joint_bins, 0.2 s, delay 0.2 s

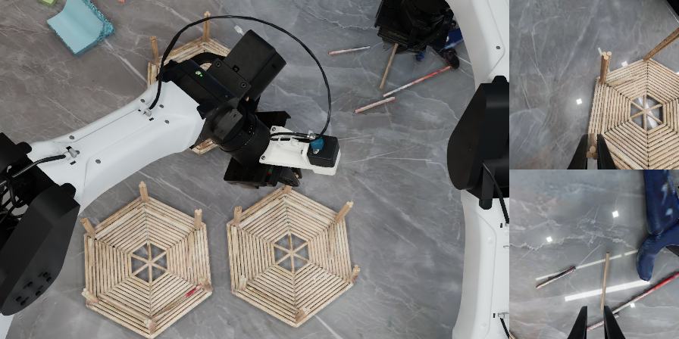R joints 3 144 135 -75 -4 23, 508 -268 57, 9 8 -99, -35 -93 -11, 17. L joints -43 125 96 -42 37 61, 286 -100 79, -21 -62 -76, -94 35 -2, 10. Camera 0 2 875, 35 -6 -94, -2 -100 5

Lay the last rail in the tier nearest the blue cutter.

128 128 124 132 128 129 46 128 128 128 128 128 128 18
